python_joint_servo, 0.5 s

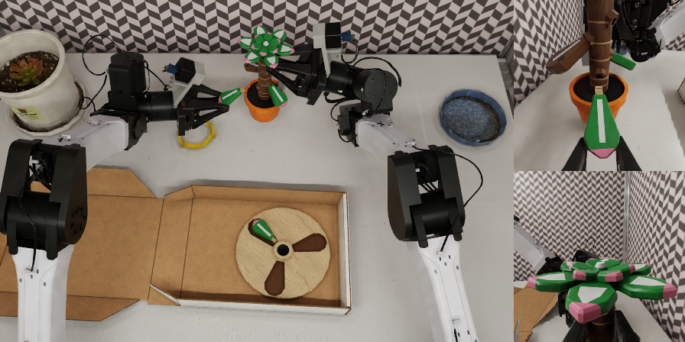R joints 12 160 123 79 -68 41, 558 -28 192, 8 96 25, 100 -8 -2, 24. L joints -8 141 99 15 69 25, 540 71 93, 18 -97 -16, -98 -19 2, 25. Camera -1 -5 851, 46 1 -89, 1 -100 0
right.servo_j([0.205, 2.796, 2.152, 1.383, -1.187, 0.708])
right.gripper.move(0.024)
left.servo_j([-0.134, 2.465, 1.722, 0.270, 1.202, 0.434])
left.gripper.move(0.025)

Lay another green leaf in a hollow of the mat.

right.gripper.move(0.012)
left.servo_j([-0.116, 2.393, 2.045, -0.707, 0.964, 0.949])
left.gripper.move(0.018)
